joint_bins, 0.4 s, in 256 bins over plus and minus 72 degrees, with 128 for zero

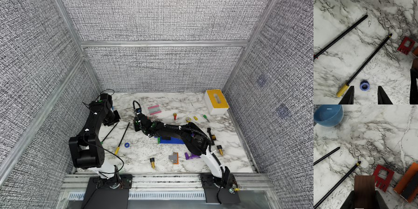R joints 58 133 99 -4 12 27, 364 204 86, 60 53 -60, 50 -83 -24, 25. L joints 6 90 78 -66 3 -21, 320 332 159, 20 -3 -98, 45 -89 12, 30. Camera -138 52 897, 64 0 -77, 0 -100 -1

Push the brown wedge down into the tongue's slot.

111 112 73 199 97 104 0 119 145 152 114 163 156 82
